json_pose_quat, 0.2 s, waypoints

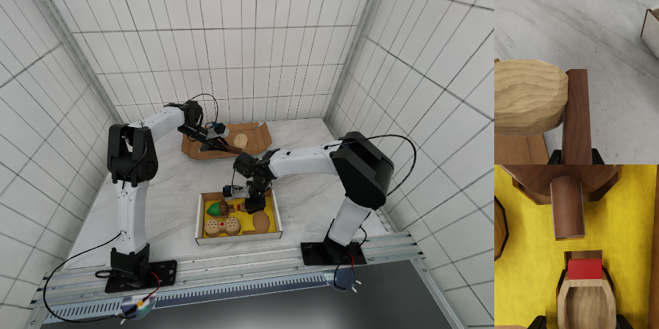R 191 -51 28, -2 23 -97, 100 -9 -4, 46. L 405 23 138, -14 -80 -58, -92 33 -23, 17. Camera -164 -1 675, 66 -7 -75, -11 -99 0
{"right": {"position": [0.191, -0.051, 0.028], "rotation": [0.091, -0.735, -0.669, -0.072], "gripper": 0.046}, "left": {"position": [0.405, 0.023, 0.138], "rotation": [0.308, 0.468, -0.754, 0.342], "gripper": 0.017}}

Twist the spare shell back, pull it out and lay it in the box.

{"right": {"position": [0.196, -0.052, 0.071], "rotation": [0.085, -0.736, -0.668, -0.077], "gripper": 0.045}, "left": {"position": [0.406, 0.023, 0.138], "rotation": [0.308, 0.468, -0.754, 0.343], "gripper": 0.002}}
